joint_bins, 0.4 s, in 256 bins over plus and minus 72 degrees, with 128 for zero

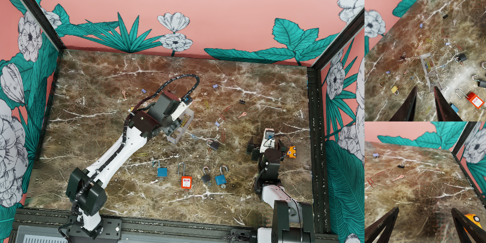R joints 0 91 22 38 7 -3, 375 -326 61, 85 -12 -52, -8 -99 11, 97. L joints -33 111 98 -48 1 14, 405 37 175, 40 -29 -87, -71 -70 -10, 32. Camera 61 -17 1226, 30 2 -95, 8 -100 0

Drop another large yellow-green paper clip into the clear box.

128 128 128 128 128 128 255 137 108 87 136 132 167 83
